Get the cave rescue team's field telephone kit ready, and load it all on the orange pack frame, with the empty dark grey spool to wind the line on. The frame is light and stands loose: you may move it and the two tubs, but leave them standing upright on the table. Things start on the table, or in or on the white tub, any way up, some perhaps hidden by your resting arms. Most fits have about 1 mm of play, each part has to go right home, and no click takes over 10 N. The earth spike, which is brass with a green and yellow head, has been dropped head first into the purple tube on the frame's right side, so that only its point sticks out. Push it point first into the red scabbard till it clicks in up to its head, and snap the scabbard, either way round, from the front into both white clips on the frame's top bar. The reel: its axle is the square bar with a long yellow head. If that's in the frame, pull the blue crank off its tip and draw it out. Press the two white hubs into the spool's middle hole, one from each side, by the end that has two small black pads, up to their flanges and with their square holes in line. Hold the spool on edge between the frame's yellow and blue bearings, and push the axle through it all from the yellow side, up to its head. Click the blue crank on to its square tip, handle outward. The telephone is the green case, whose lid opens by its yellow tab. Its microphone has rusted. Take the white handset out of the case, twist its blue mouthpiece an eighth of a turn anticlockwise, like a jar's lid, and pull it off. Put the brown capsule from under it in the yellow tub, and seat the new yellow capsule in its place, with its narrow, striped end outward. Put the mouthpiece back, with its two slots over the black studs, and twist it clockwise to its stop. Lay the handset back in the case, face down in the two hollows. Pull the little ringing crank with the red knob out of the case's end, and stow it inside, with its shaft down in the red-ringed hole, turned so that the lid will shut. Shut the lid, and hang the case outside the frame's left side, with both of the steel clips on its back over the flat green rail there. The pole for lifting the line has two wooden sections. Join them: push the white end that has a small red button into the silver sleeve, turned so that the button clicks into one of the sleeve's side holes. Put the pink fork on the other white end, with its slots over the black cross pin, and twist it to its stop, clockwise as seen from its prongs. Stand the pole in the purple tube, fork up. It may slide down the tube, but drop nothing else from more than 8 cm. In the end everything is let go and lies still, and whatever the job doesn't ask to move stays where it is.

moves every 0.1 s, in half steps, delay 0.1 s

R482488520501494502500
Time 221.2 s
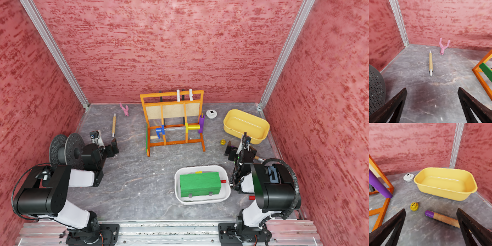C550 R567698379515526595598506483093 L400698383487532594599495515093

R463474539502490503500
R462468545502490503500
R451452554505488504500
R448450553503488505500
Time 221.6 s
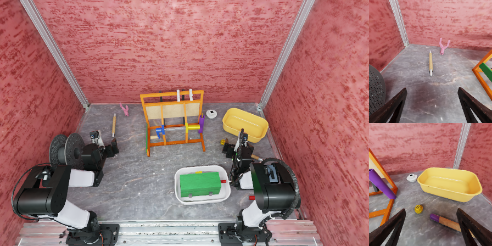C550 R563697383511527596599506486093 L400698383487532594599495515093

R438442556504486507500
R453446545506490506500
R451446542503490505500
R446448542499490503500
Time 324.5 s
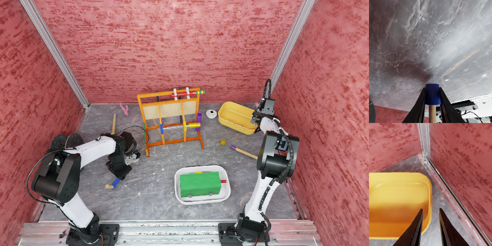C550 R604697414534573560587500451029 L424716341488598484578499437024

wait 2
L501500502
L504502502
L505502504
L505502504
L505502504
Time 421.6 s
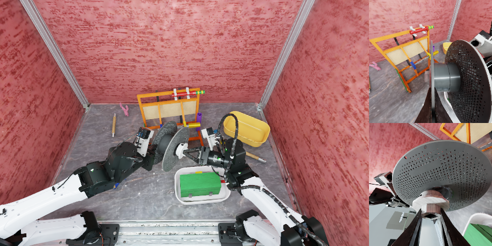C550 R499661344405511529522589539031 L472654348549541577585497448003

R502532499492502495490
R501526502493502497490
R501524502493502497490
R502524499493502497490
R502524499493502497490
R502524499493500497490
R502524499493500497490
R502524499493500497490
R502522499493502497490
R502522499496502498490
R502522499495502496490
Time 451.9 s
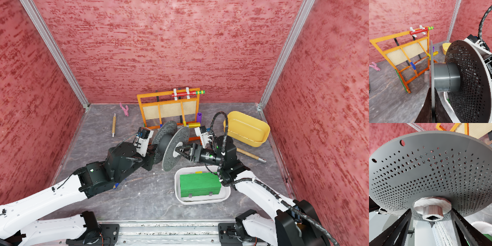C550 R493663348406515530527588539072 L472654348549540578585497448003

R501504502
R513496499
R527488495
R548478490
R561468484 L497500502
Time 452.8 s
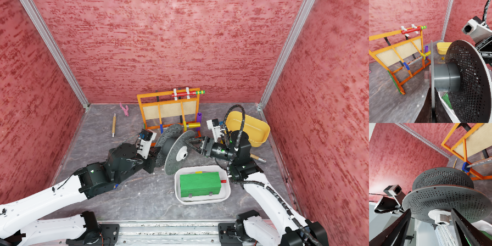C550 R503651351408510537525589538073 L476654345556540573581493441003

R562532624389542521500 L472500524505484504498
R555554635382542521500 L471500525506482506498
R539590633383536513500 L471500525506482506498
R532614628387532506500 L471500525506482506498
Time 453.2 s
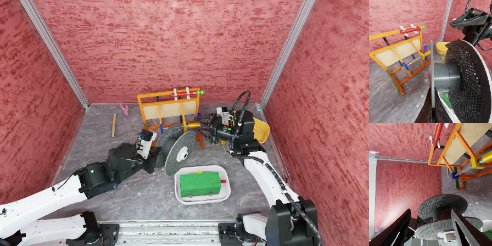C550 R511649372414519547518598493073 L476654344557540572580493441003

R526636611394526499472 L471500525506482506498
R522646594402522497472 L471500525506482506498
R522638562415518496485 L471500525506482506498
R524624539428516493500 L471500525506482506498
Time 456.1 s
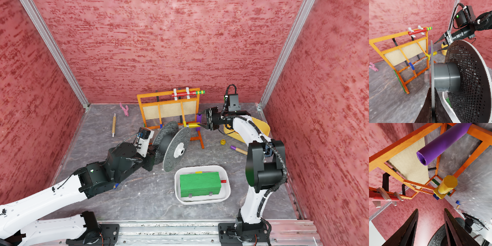C550 R515675399422550537511571430046 L473654347550539577584496447003

R500512493
R500512493
R500512493
R500512493
R500512493
R500512493
R501508494
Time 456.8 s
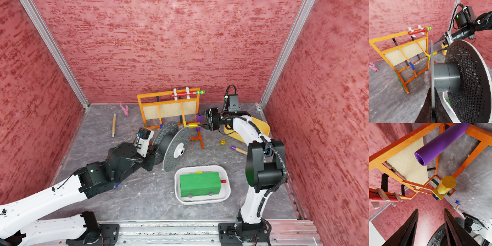C550 R515676398422550537511570429046 L473654347550539577585496447003

R501504497
hold
hold
R488520503
R478538506503500501500
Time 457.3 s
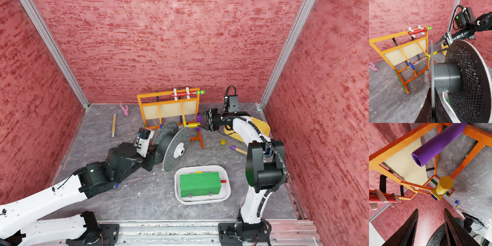C550 R515677398422551537512569429046 L473654347550540577585496447003

R477534509
R473536514
R472526519508500502500
R472524519508502502500
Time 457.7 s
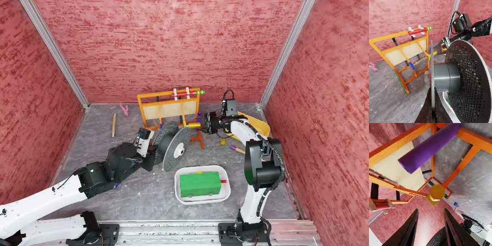C550 R513683398422551537512569428046 L473654347550540577585496447003

R473524517507502503500
R477518516506502501500
R479514515506500501500
R484508512
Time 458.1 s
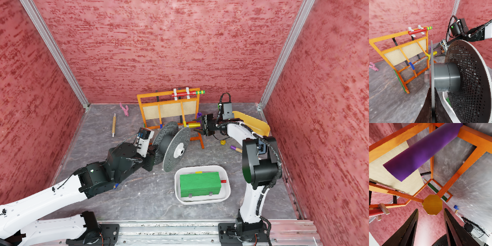C550 R511687399423551538511570429046 L473654347550540577585496447003

R483510510
R482512509
R480516510
R481518507
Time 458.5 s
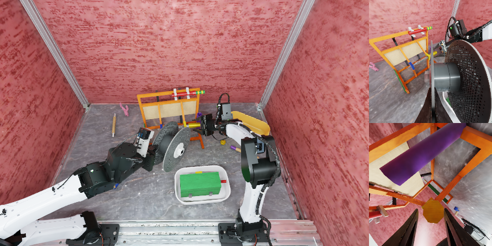C550 R510688400423551538511570430046 L473654347550540577585496447003

R485512507
R487504506
R488500507
R489500505
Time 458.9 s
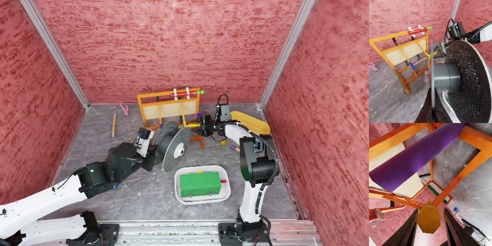C550 R509690400423551538511570430046 L473654347550540577585496447003

R489500505
R489500505
R489500505
R489500505
R489500505
R490500504
R493500504
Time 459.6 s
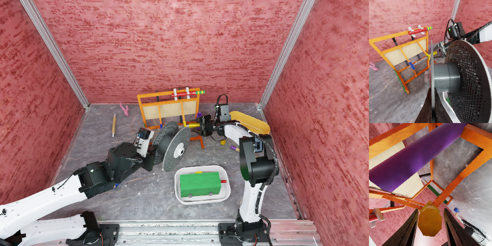C550 R508690401423550538511571430046 L473654347550540577585496447003

R498498504
hold
hold
hold
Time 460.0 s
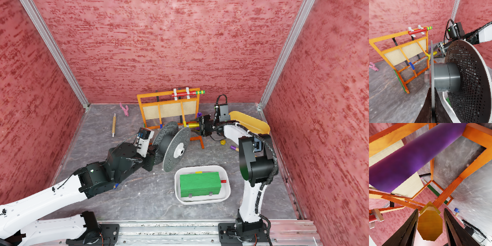C550 R508691401422550538511571430046 L473654347550540577585496447003

R498498501501500502464
R498498501501500502464
R498498501500500500481
R500500500500500500487
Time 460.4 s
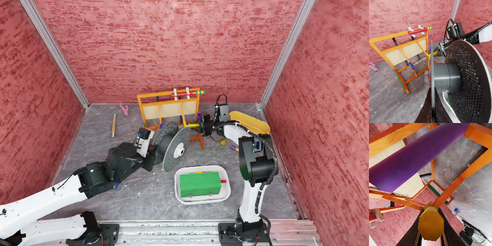C550 R508690401422550539511571431025 L473654347550540577585496447003

R500500500500500500487
R500500500500500500487
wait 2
R525500503
R552500508
R570500511
R588500514
R594498515
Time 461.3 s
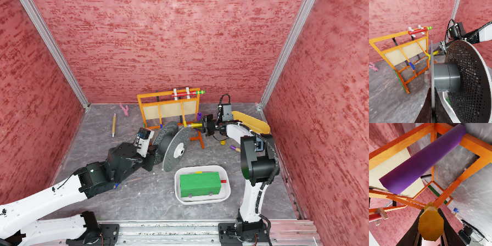C550 R513690402422549539511572431025 L473654347550540577585496447003

R593498514
R588496514
R586494513
R587492512
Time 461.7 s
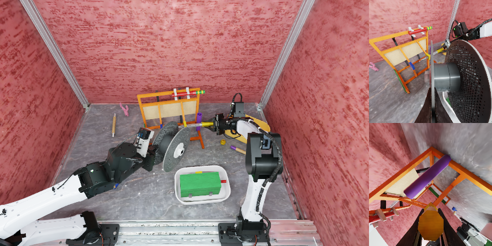C550 R526691404422549539509570430025 L473654347550540577585496447003

R587490512
R564490508
R553486505
R546486502504496500490
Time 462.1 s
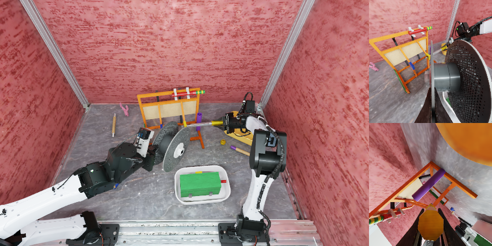C550 R538692407422550539509570429025 L473654347550540577585496447003

R548484506
R543484504
R538482505
R530478503
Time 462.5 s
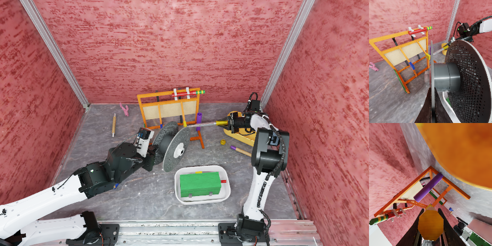C550 R544693408423551539510570429025 L473654347550540577585496447003

R524472501504496502490
R523470500505496504490
R523470500505496504490
R522472501503496505490
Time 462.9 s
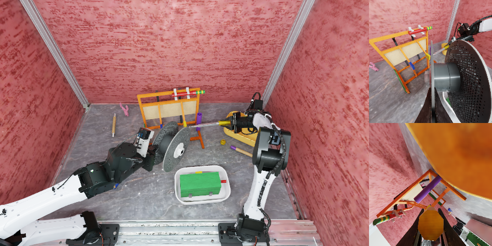C550 R548694408424552539511570429025 L473654347550540577585496447003

R522472501504496507490
R513470499504496507490
R507470496504496507490
R502468496504496507490
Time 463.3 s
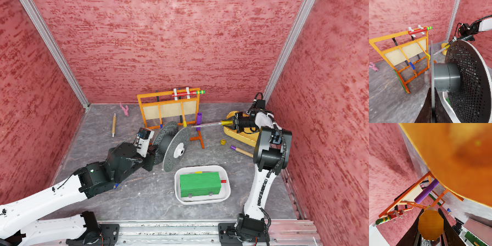C550 R551695409424553538512569429025 L473654347550540577585496447003

R502466499505496509490
R502466499505498509490
R502466499505498509490
R502466499505498509490
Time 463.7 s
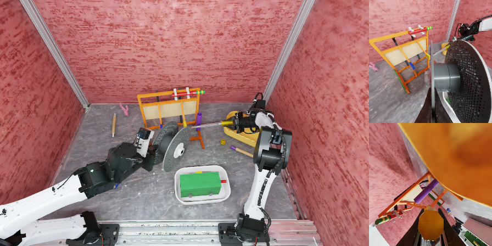C550 R551695409424553538512569429025 L473654347550540577585496447003

R502466499505498509490
R502466499505498509490
R502466499505498509490
R502466499505498509490
R499470498504496507490
R497476499505496504490
R494484499
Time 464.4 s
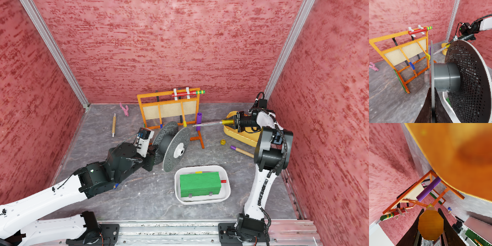C550 R552692409423550539511570430025 L473654347550540577585496447003

R495492496
R495494496
R496494498
R496494498
R496494498
R496494498
R496494498
R496494498
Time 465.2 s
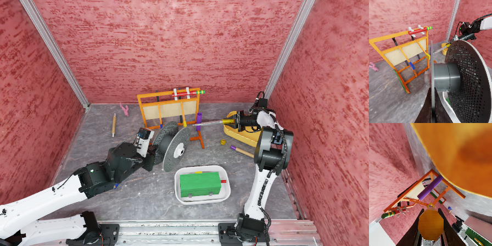C550 R552691409422550538511571430025 L473654347550540577585496447003

R496494498
R497496499
R497496499
R497496499
R497496499
R497496499
R497496499
R497496499
R499496498
R497496499
R499482498498502501490 L508522521487482510498
R501468497495502503490 L516544542477462519498
R502454499492504502490 L527568559471436529498
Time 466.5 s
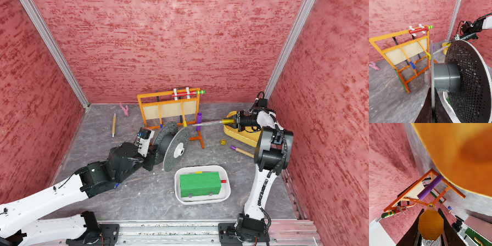C550 R551691408422550538511570430025 L474656349546543578587497450003

R503442501490506504490 L528576560474420530498
R501450497480506503490 L524570546486412516498
R499460494469506500490 L512562535499406503498
R497490495460504496490 L493544530511418495498
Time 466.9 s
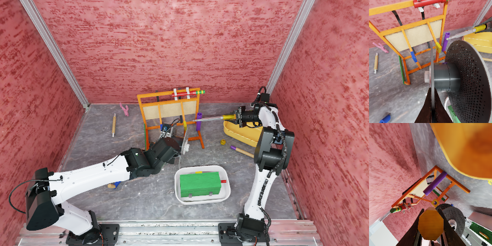C550 R552682410422550538509569428025 L484670359513559579598504481003

R496536493451504493490 L484528531517432494498
R496586486443502488490 L469510538518452498498
R492610479439500485490 L463496546517466504498
R491602477447498483490 L453494557515474509498
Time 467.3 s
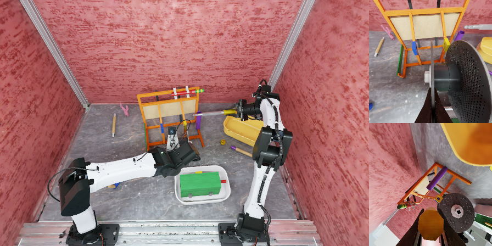C550 R551678411423555532510560421025 L488679362497559581600498506003

R493588476456496482490 L452494567516478511498
R498564478469498484490 L456492555515482512498
R503550482477498489490 L464492534511486514498
R505542485482500490490 L470492516509490515498
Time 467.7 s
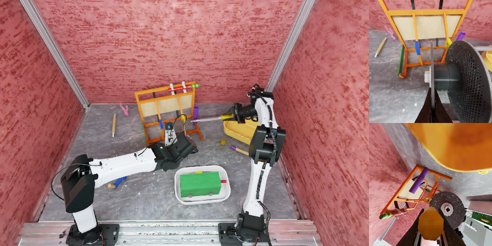C550 R550686410425562521514547413025 L485679370493557582599495512003

R505538490486500492490 L476496507508492516498
R505540490486500492490 L480498503505492516498
R505540490486500492490 L478500502503492517498
R505540490486500492490 L477502500503492517498
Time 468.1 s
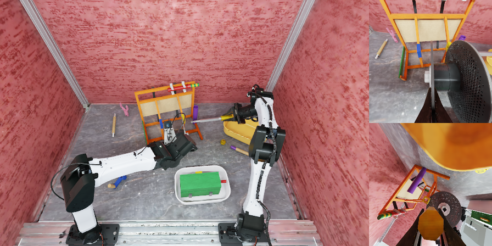C550 R550686410425563521514546412025 L485678371492555583599494513003

R504540491487500494490 L477502500503492517498
R504538491487500494490 L477502500503492517498
R504538491487500494490 L477500500503492517498
R504538491487500494490 L477502500504492518498
R504540491487500494490 L477502500503492517498
R504540491487500494490 L477502500503492517498
R504538491487500494490 L478502499503494517498
R504536491487500494490 L478502499503494517498
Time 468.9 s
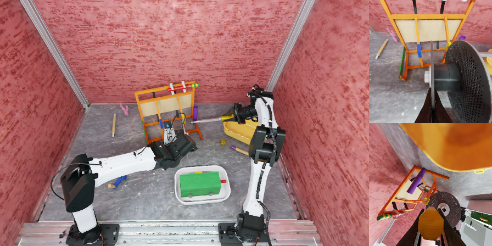C550 R550687409426564520515545412025 L484678371492555583599494513003

R502536492488500496490 L478502499503492517498
R502534492488500496490 L478502499503492517498
R502532492488500496490 L478502499503492517498
R502532492488500496490 L478502499503494517498
R503532493488500496490 L478502499503494517498
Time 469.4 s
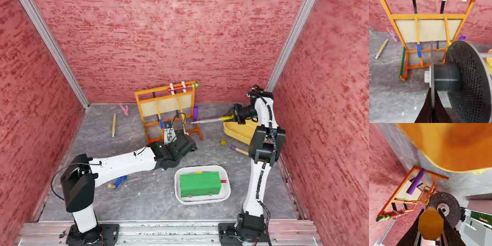C550 R550687409426564520515544412025 L484678371492555583599494513003

R501532494490500495490 L478502499503494517498
R501530494491500496490 L480502498502494515498
R501526494491500496490 L483502499502494515498
R501526494491500496490 L483504499502494515498
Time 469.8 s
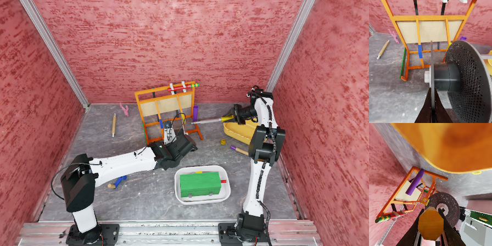C550 R550688409426564519515544411025 L484678371491554584599495514003

R501526494491500496490 L483504499502496515498
R501526494491500496490 L482502497501496513498
R501526494491500496490 L482500497501496513498
R501524494492500495490 L482500497501496513498
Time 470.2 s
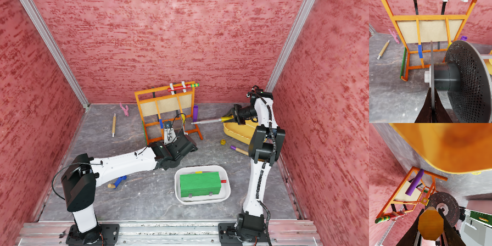C550 R550689409426565519515543411025 L484678371490554584599496514003

R501518497495500496490 L482500497501496513498
R501508497 L482500497501496513498
R499506498 L482500497501496513498
R499504498 L485500498500496512498
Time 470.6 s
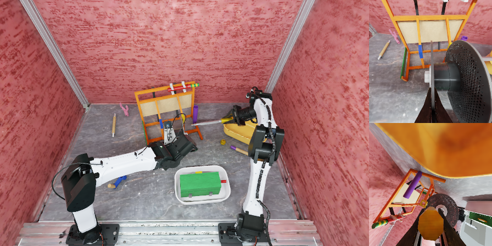C550 R550691409427566517516541410025 L483678371490554584599497514003

R499504498 L489500497501496509498
R499504498 L494500499501498506498
R499504498
R499504498
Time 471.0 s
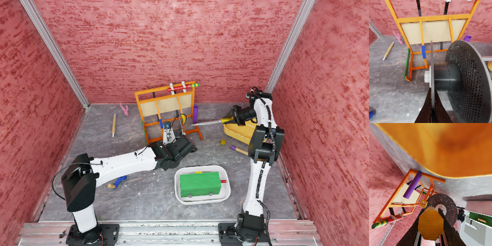C550 R550691409427566517516541410025 L482678371487553584599500516003

R499504498
R499504498
R499504498
R499504498
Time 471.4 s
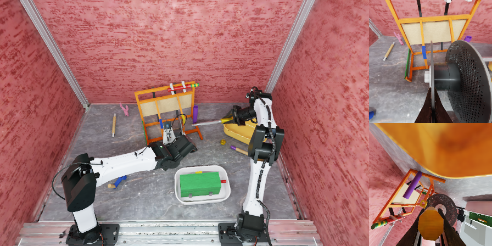C550 R550691409427566517516541410025 L481678371486553584599501516003

R499504498
R499504498
hold
hold
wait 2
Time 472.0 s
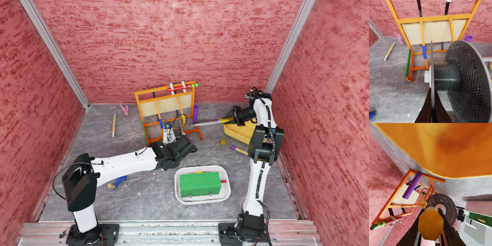C550 R550691408427567517516540410025 L481678371485552584599501516003

hold
hold
hold
L499498510500498500498
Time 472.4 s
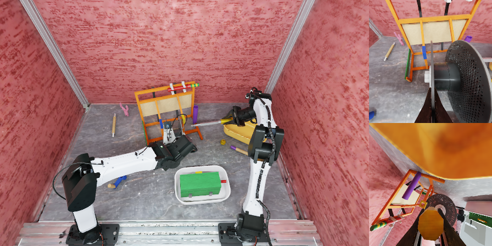C550 R550692408427567517516540410025 L481678371485552584599501516003

L499496517500494500498
L499496524502492499498
L493496528502492499498
R500496500 L488498531502490499498
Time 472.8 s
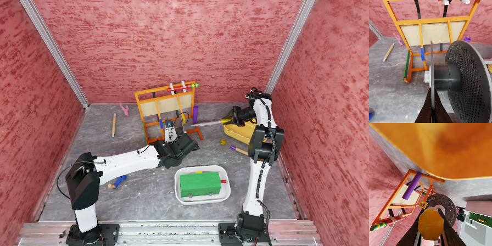C550 R550692408427567517516540410025 L483677373485552584599501517003

L488496531502490499498
L492496521502492499498
L494498518502492499498
L493498516502492499498
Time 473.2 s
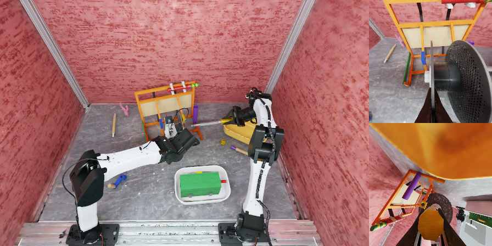C550 R550692408427567517516540410025 L482677378482551584598501521003

L493498519502492499498
L489500521501490497498
L489498521501490497498
L489498521502490496498
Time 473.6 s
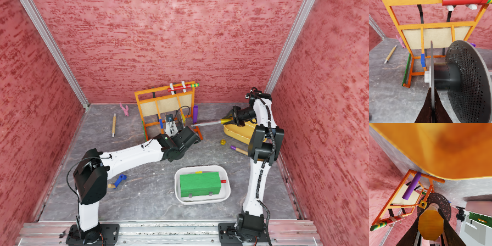C550 R550692408427567517516540410025 L483676380479551584597501523003

L489500513502492499498
L491502508
L491502505
L492500502
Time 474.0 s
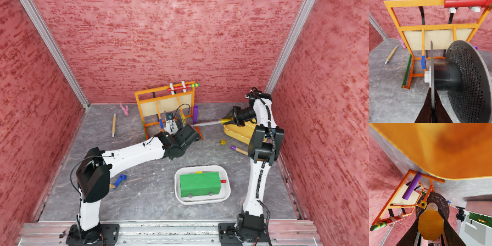C550 R550692408427567517516540410025 L482676382478551583597501525003

L492500502
L493500504
L493500504
L493500504
L493500504
L493500504
L493500504
L493500504
L493500504
L491500508
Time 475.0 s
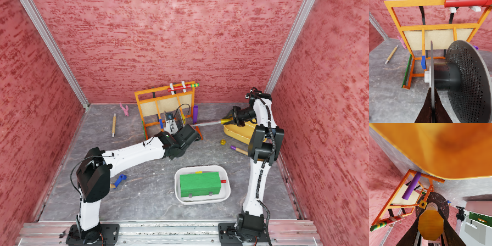C550 R550692408427567517516540410025 L482676382477551583597501526003

L488500512501496497498
L492500510
L499500506
hold
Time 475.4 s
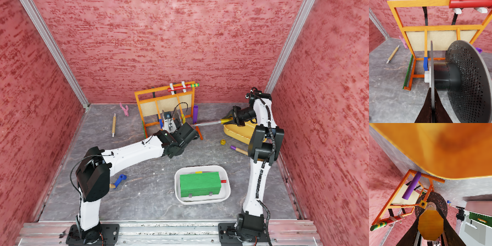C550 R550692408427567517516540410025 L480676383475551583596501528003

L504500500
L504502500
L504502500
L504502500
L504502500
L504502500
L504502500
L504502500
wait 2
L506500499501502497498
L506500499
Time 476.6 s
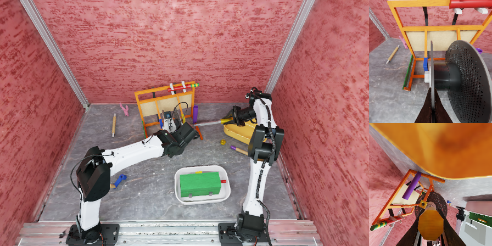C550 R550691408427567517516540410025 L480676384476550583596501528003

L505502497
L503502498
L501502497
L497502499
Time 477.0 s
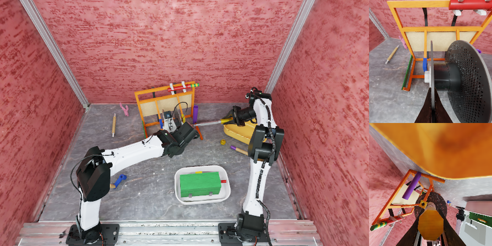C550 R550691408427567517516540410025 L480676384476550583596500528003

hold
L499504498
L500504496
L500504496
L498504497
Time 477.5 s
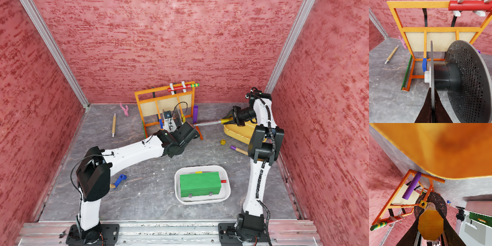C550 R550691408427567517516540410025 L481676384476550583596499528003

L500504496
L500504496
L498504497
L498504497
L498504497
L500504496
L500504496
L498504497
L498504501
L499504506
L499504506
L498504504
L498506504
L498506504
L498506504
L498506504
L498506501
L498506501
L498506501
L498506501
L498506501
L498506501
